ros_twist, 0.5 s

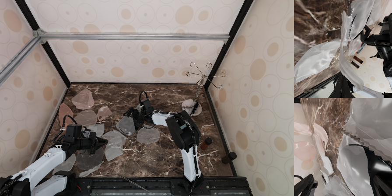R 382 34 55, 22 75 -62, -18 -59 -78, 94. L 210 153 92, 31 -77 -56, 55 -34 77, 3. Camera -114 -64 893, 63 -2 -78, 0 -100 2

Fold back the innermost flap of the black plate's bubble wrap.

right_twist: {linear: {x: -0.001, y: -0.007, z: 0.014}, angular: {x: 0.00, y: 0.00, z: 0.00}}
right_gripper: {position: 0.095}
left_twist: {linear: {x: 0.000, y: 0.000, z: 0.000}, angular: {x: 0.00, y: 0.00, z: 0.00}}
left_gripper: {position: 0.000}
